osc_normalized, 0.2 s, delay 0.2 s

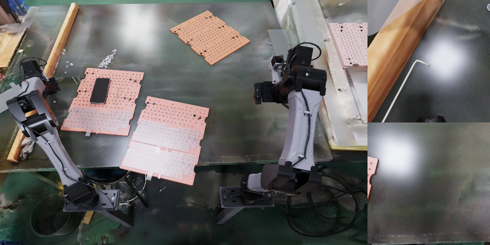R 273 -358 307, 47 -1 -88, -1 -100 0, 92. L 520 588 55, 51 28 -81, 47 -88 -1, 11. Camera -194 -45 932, 51 -2 -86, -2 -100 1

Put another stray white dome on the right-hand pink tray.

[0.000, 0.000, 0.000, 0.000, 0.000, 0.000, -1.00, 0.002, -0.019, 0.002, 0.003, 0.005, -0.009, 0.83]
